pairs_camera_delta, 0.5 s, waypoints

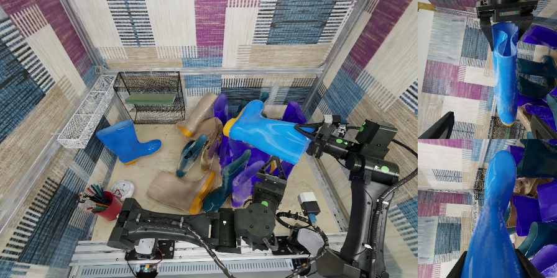R 292 -22 578, -72 -40 57, 26 61 75, 49. L 174 82 477, 40 -74 55, 14 64 76, 81. Camera 876, 0 -63 -77

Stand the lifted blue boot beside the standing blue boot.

R: position x=-9 y=-7 z=-27 rotation rx=+7.1 ry=-0.9 rz=-3.1 grip=-40 | L: position x=+5 y=+3 z=+0 rotation rx=+0.3 ry=+0.2 rz=+0.4 grip=-1
